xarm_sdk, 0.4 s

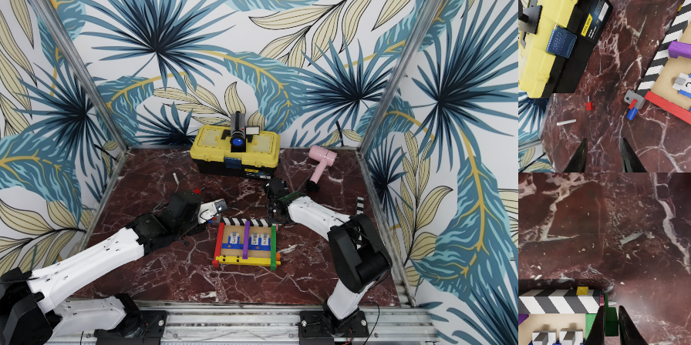R 339 -155 68, 37 -2 -93, -3 -100 1, 11. L 297 106 189, 71 -21 -68, -70 -37 -61, 30. Camera -109 -63 898, 62 -1 -79, 0 -100 2
right.set_servo_cartesian([338.7, -155.3, 68.1, 179.5, -21.9, -1.6])
right.set_gripper_position(99)
left.set_servo_cartesian([296.8, 106.5, 188.9, -137.8, -24.2, -82.3])
left.set_gripper_position(279)

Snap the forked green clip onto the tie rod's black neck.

right.set_servo_cartesian([335.3, -155.3, 66.7, 179.3, -25.8, -1.6])
right.set_gripper_position(0)
left.set_servo_cartesian([296.8, 106.6, 188.8, -137.8, -24.1, -82.3])
left.set_gripper_position(274)
